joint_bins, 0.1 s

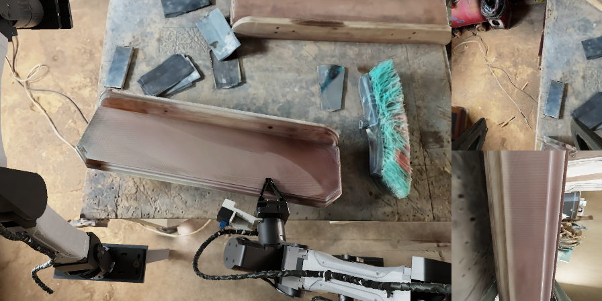R joints 82 76 19 -5 66 -27, 183 -101 73, 93 4 -35, 35 -3 93, 37. L joints 9 107 114 -57 -6 4, 480 372 270, 61 20 -77, 16 -98 -13, 88. Camera 52 -12 808, 28 1 -96, 5 -100 0

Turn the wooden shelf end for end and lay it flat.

128 128 128 128 128 128 0 129 132 134 125 130 133 243
